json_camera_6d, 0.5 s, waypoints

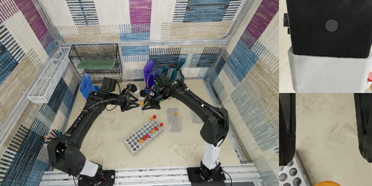R 23 84 777, -77 53 37, -19 -73 65, 15. L -15 53 732, 84 16 51, 25 73 -64, 33. Camera 887, -1 -63 -78
{"right": {"position": [0.023, 0.084, 0.777], "rotation": [-0.614, -0.428, -0.663, -0.192, -0.734, 0.652], "gripper": 0.015}, "left": {"position": [-0.015, 0.053, 0.732], "rotation": [0.478, -0.663, -0.576, 0.248, 0.731, -0.636], "gripper": 0.033}}

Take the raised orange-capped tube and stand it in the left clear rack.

{"right": {"position": [0.099, 0.079, 0.758], "rotation": [-0.594, -0.571, -0.567, 0.143, -0.768, 0.624], "gripper": 0.010}, "left": {"position": [-0.005, 0.076, 0.740], "rotation": [0.446, -0.701, -0.556, 0.386, 0.711, -0.588], "gripper": 0.034}}
